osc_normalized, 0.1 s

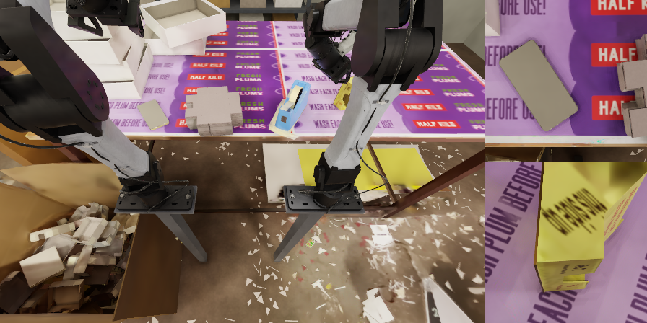R 375 -321 157, 25 -67 -69, -92 -39 4, 67. L 277 276 327, 50 2 -87, 0 -100 -2, 92. Camera -244 -1 557, 57 -1 -82, 0 -100 1

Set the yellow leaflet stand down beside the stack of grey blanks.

[0.005, -0.004, -0.016, -0.010, -0.003, 0.000, -0.44, 0.000, 0.000, 0.000, 0.000, 0.000, 0.000, -1.00]
